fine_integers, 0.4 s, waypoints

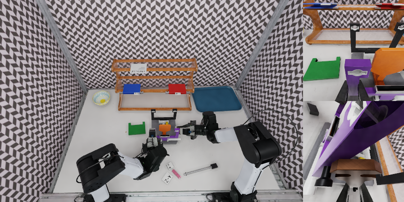R 355 -86 55, 31 85 -41, 81 -1 59, 18. L 296 72 93, 97 -1 -26, -1 -100 0, 16. Camera -104 64 875, 64 1 -77, -1 -100 -2
35547,-8596,5473,-13935,-19912,-15128,1759,29590,7177,9266,24867,-60,19111,1556

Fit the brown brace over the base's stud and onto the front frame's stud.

36053,-8489,6182,-13289,-20674,-16505,0,29590,7177,9266,24860,-76,19111,0
